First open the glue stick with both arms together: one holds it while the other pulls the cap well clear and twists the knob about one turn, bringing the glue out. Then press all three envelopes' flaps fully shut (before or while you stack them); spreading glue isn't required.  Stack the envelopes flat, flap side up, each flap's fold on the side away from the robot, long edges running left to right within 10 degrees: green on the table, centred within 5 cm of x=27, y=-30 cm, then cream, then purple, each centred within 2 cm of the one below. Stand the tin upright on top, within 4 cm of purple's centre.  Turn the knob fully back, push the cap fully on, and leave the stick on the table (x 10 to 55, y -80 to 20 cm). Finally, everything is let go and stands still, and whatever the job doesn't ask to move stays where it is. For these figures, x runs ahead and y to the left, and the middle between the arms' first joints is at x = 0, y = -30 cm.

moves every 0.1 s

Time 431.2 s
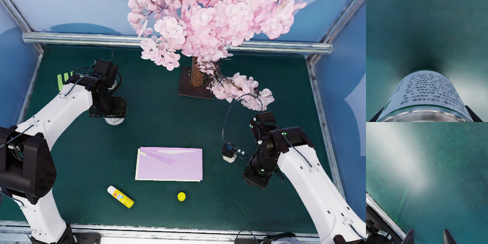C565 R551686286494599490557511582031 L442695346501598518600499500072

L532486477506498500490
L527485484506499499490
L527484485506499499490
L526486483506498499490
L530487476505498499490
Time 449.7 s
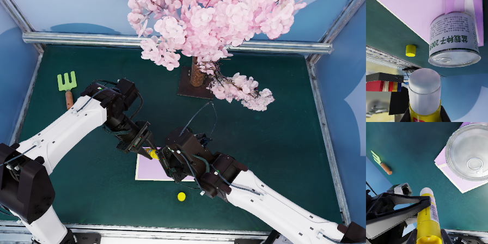C565 R483669302443575534538561431024 L479677304560570462553501585024

R499500502529466484490
R499500501541453478490
R499501501547446474490
R499501501550442472490
R499501500551440471490
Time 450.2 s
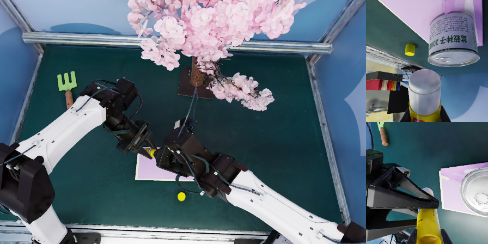C565 R483668302444574537579562495024 L479677304561570462551501586024

R499501500552439471490
R500502499552438470490
R500502499552438470490
R500503499552438470490 L500502499
R500503498552438470490 L500502499
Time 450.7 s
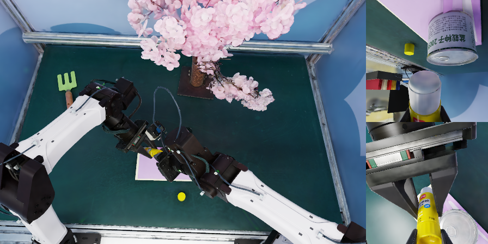C565 R482669301443572539563508577024 L479677305562569463551500586024

R500503498552438470490 L500502499
R500503498552438470490
R500503498552438470490
R500502499552438470490
R499502499552439471490
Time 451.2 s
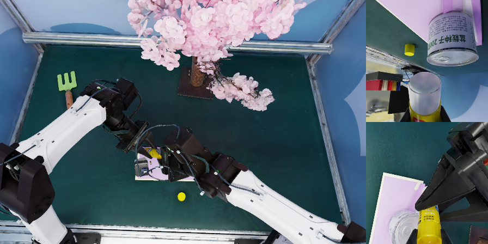C565 R484670300441571539487444582023 L479677305561570463552500586024

R499502499552439471490
R500502499552439471490
R500502499537455479532
R500502499523472488532
R500502499511486494520
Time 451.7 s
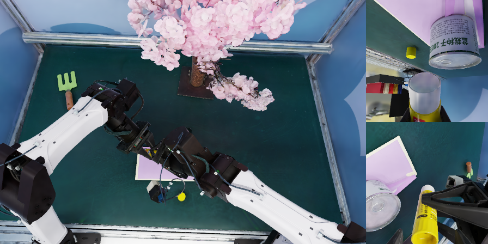C565 R485670301440571537434430527054 L479678304559572462553501585024

R500502499505493498500 L499498502
R500502499501497500500 L499497502
R500502499 L500497501
R500502499485516509500 L500497501
R500502499470533518500 L500497501
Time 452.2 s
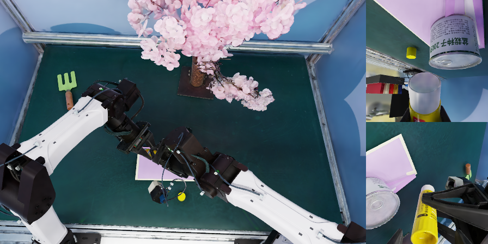C565 R485670301440571538435430529054 L479678304559572462553501585024

R500502499458548525500 L500497501
R500502499451555529500 L500497501
R500502499448559531500 L500497501
R500502499446561532500 L500497501
R499502499445562532500 L501498500
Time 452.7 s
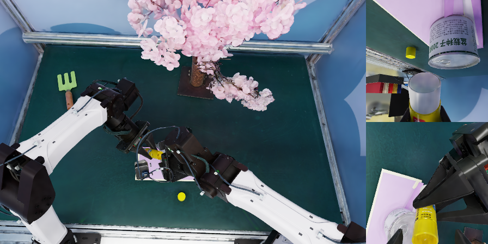C565 R484670300442571540498450586054 L479677304559571463553501585024

R499502499445563533500 L501498499
R499502498445563533500 L501498499
R499501498445563533500 L501498499
R499501498445563533500 L501499499
R499501498445562533500
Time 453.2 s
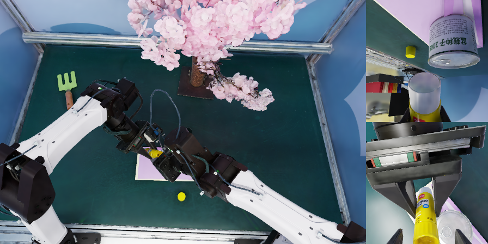C565 R483669301444573540570516570054 L479677304560571463553501585024

R499501498445562533500
R498501498445562533500
R499501498445562533500
R499501499445562533500
R498501499445562533500
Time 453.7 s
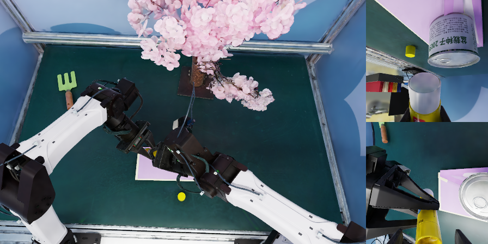C565 R483668302445574538578562493054 L479677304560571462553501585024

R499501499445562533500
R499501499459546524500
R499500499474529516500
R499500500486515509500
R499500500492508506500
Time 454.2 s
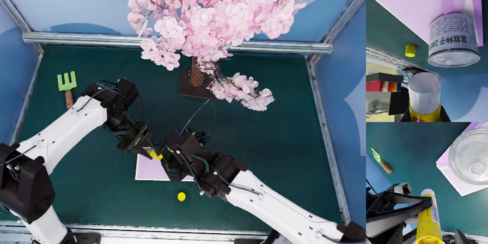C565 R483669303444575536540562433054 L479677304560570462552501585024

R499500500495504504500
R499500500496502503500
R499500500497501502500
R499500500498501502500
R499500500498501502500
R500500500498501502500
R500501500498501502500
R501502500
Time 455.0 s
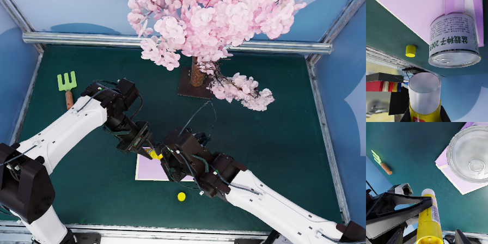C565 R483669303444575535538561431054 L479677304560570462552501585024

R501501500498501502460
R501502500498501502460
R501501499498501502480
R500501500498501502492
R500501500498501502492
R501501500498501502492
R500501500513484494490
